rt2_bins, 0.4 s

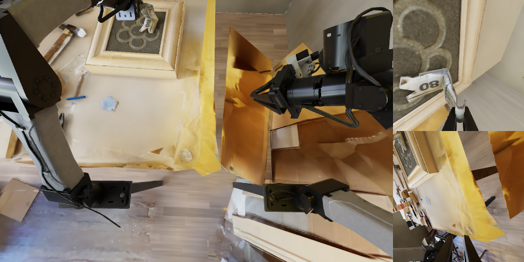R 253 -148 180, 30 58 -76, -37 -66 -65, 15. L 604 198 133, 65 -26 -71, 73 -2 68, 9. Camera 56 -1 564, 26 1 -97, 2 -100 -1

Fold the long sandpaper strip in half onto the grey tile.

0 128 128 128 128 128 128 216 128 128 128 128 128 128 255
